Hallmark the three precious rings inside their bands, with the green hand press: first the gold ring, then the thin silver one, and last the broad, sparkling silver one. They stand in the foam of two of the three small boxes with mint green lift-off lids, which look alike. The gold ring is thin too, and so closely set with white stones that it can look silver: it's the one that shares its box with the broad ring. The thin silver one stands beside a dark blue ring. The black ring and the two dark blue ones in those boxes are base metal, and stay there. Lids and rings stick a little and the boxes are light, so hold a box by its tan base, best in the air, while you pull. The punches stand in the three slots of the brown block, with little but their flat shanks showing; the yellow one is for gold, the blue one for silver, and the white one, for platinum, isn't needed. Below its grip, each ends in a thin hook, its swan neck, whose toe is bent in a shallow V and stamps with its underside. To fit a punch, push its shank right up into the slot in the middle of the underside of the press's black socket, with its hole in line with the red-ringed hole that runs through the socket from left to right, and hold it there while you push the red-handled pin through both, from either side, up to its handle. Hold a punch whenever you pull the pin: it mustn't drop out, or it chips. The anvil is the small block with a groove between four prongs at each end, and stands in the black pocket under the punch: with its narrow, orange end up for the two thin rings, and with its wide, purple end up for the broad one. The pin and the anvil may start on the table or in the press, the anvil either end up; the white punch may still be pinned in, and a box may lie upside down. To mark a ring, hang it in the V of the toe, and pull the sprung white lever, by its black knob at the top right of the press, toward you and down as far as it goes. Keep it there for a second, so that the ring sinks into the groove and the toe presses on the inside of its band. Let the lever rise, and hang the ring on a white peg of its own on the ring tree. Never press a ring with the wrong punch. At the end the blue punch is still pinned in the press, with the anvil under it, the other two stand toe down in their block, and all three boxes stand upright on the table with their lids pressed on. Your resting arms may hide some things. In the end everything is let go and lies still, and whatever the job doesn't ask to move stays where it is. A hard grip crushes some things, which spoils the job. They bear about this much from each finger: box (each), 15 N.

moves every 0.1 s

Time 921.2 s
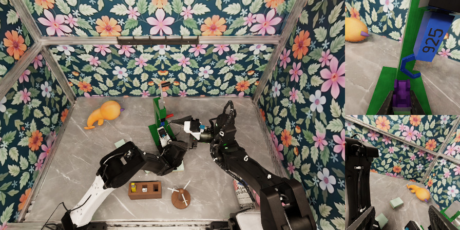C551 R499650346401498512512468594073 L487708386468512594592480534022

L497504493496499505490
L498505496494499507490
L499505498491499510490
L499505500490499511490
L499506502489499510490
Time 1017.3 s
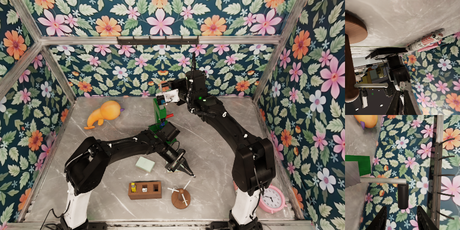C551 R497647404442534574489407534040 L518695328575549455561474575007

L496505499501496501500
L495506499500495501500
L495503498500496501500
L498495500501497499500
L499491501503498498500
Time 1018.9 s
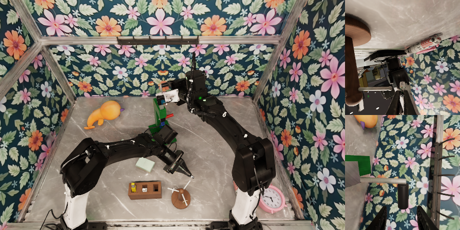C551 R497647404442534574489407534040 L516697327576550459558475577007

L497501496
L497501495
L499500497
L500499498
hold
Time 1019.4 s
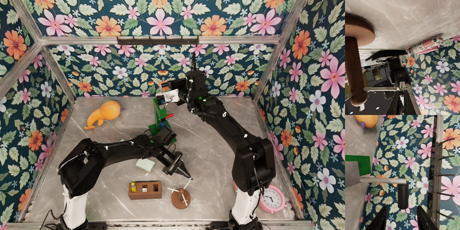C551 R497647404442534574489407534040 L515697326576550459558475577007

hold
L498500496
L496501493
L495502492
L495502492
L497501495
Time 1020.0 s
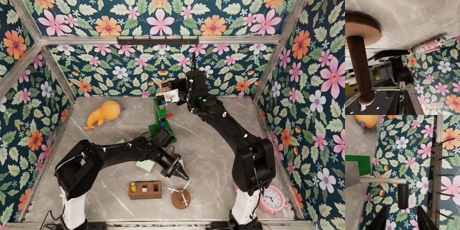C551 R497647404442534574489407534040 L513698324576550458558475577007

L497501495
L497501495
L497502495
L498501497
hold
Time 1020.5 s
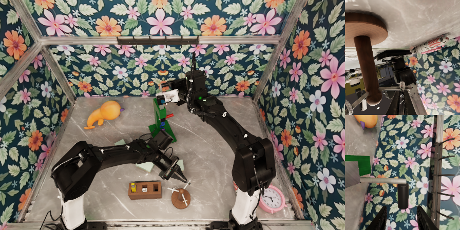C551 R497647404442534574489407534040 L512698322576550459558475577007

hold
hold
L501500500500500500514
L500500500500500500511
L500500499500500500507
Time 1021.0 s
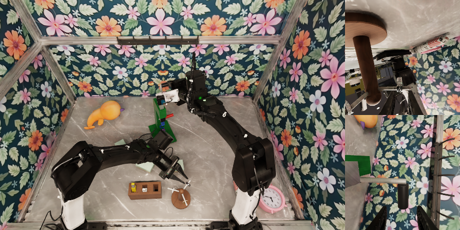C551 R497647404442534574489407534040 L512698322576550459558475577018

hold
hold
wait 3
L496498503
L492495505
L482493510502501501500
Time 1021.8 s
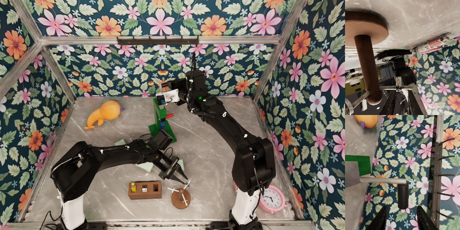C551 R497647404442534574489407534040 L511698321576550458559475577018

L475491513504501502500
L463496517515501507500
L456501516525503512500
L450503513534506517500
L444508511538507521500
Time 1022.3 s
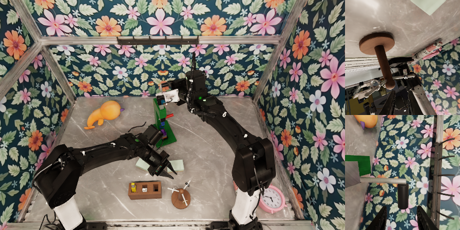C551 R497647404442534574489407534040 L499694326570565472563462568018

L438514512538508525500
L436516514538509527500
L435514516538511529500
L434512517538512531500
L434508517537514532500
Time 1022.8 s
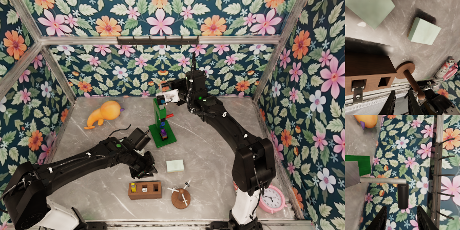C551 R497647404442534574489407534040 L479694329548588503580455541018

L434505517536514534500
L435502517534515535500
L436499517533515536500
L439497516530514535500
L442495514528512534500
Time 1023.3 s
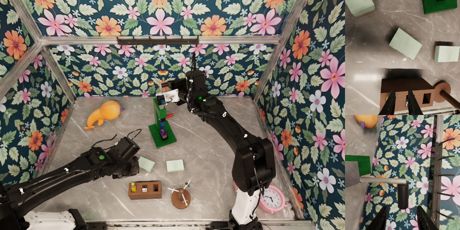C551 R497647404442534574489407534040 L458692332520591536596475511018

L453496511522510529500
L462497508517507524500
L475499507511505517500
L483500506506503512500
L490500506503502509500
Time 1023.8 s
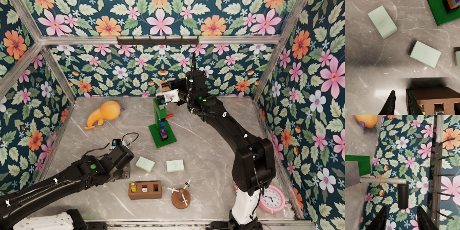C551 R497647404442534574489407534040 L449691332507587549600491502018

L493501505502501507500
L493501504502500506500
L494501504501500505500
L495502503501500505500
L496502502500500504500
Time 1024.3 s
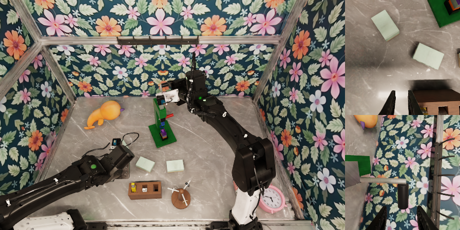C551 R497647404442534574489407534040 L448691333504586551600496501018

L498502501
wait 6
L501498500
L501498500
L501498500
L501498501
L501498501
L502498501
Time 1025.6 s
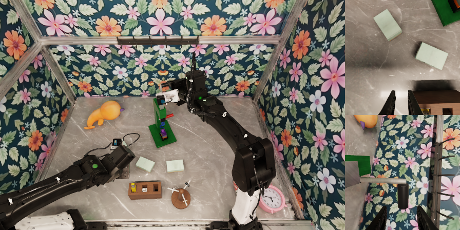C551 R497647404442534574489407534040 L447691333501586551600498500018

hold
hold
hold
hold
hold
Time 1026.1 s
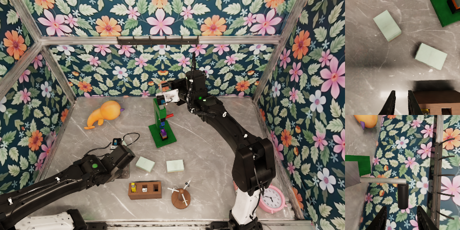C551 R497647404442534574489407534040 L448691333502586551600498500018

hold
hold
hold
hold
hold
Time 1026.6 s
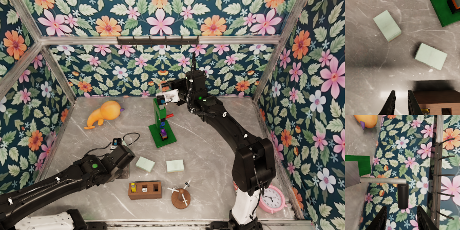C551 R497647404442534574489407534040 L448691333502586551600498500018

done
